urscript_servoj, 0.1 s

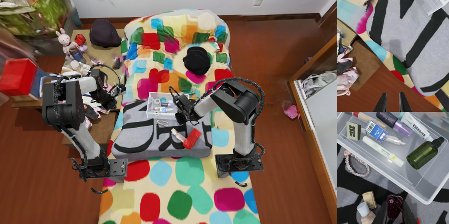R joints 43 115 46 4 6 13, 286 -68 99, 38 20 -90, 48 -88 1, 19. L joints 3 104 59 -39 10 53, 326 300 174, 12 -16 -98, -77 -64 1, 16. Camera -174 21 996, 48 -2 -88, -4 -100 0
servoj([0.7540, 2.0083, 0.7996, 0.0630, 0.1093, 0.2228]) # right
rq_move(203) # right
servoj([0.0508, 1.8071, 1.0289, -0.6826, 0.1666, 0.9211]) # left
rq_move(211) # left

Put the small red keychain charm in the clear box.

servoj([0.6944, 1.9533, 0.9751, -0.2193, -0.0274, -0.0671]) # right
rq_move(235) # right
rq_move(210) # left
